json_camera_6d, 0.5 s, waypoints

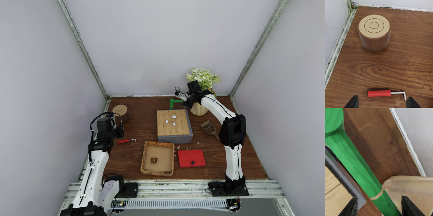R 170 -41 952, -20 12 97, 49 -85 20, 59. L -276 120 781, -8 -16 98, 99 -10 7, 60. Camera 873, -1 -65 -76
{"right": {"position": [0.170, -0.041, 0.952], "rotation": [-0.849, -0.516, -0.113, 0.488, -0.849, 0.203], "gripper": 0.059}, "left": {"position": [-0.276, 0.120, 0.781], "rotation": [-0.082, -0.982, -0.170, 0.993, -0.095, 0.069], "gripper": 0.060}}

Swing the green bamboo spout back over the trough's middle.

{"right": {"position": [0.139, 0.003, 0.902], "rotation": [-0.630, -0.773, -0.075, 0.729, -0.622, 0.287], "gripper": 0.059}, "left": {"position": [-0.276, 0.120, 0.781], "rotation": [-0.083, -0.982, -0.170, 0.993, -0.096, 0.069], "gripper": 0.061}}
